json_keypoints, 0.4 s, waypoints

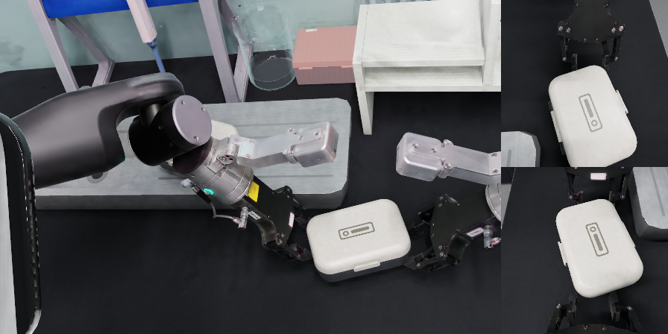R 409 -175 42, 0 69 -72, 100 0 -1, 41. L 414 -26 41, 0 -48 -88, -100 -2 1, 41. Camera -5 -189 760, 57 28 -77, 18 -96 -22
{"right": {"points": [410.0, -257.8, 129.1, 379.2, -174.8, 42.6, 439.8, -174.7, 42.3]}, "left": {"points": [413.3, 32.1, 146.1, 383.2, -26.4, 41.3, 443.9, -25.1, 40.7]}}

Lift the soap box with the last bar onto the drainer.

{"right": {"points": [448.4, -229.4, 186.1, 417.0, -145.4, 100.8, 477.0, -144.6, 100.7]}, "left": {"points": [452.5, 51.7, 205.1, 423.5, -8.6, 101.0, 483.5, -7.6, 101.0]}}
